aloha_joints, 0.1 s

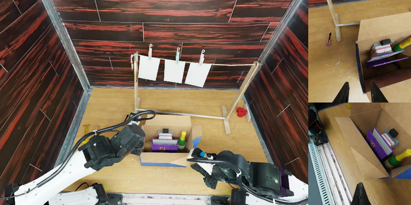R joints 72 42 53 -53 6 4, 100 -95 249, 35 65 -67, 88 -47 0, 0. L joints -54 59 68 -62 -24 -34, 205 137 270, 65 -21 -73, -25 -97 5, 35. Camera -101 53 893, 63 2 -78, 3 -100 0
[-0.949, 1.037, 1.193, -1.088, -0.426, -0.591, 0.38, 1.248, 0.739, 0.929, -0.929, 0.099, 0.077, 0.00]

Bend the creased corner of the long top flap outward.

[-0.992, 1.116, 1.264, -1.180, -0.552, -0.741, 0.38, 1.250, 0.728, 0.936, -0.917, 0.132, 0.096, 0.00]
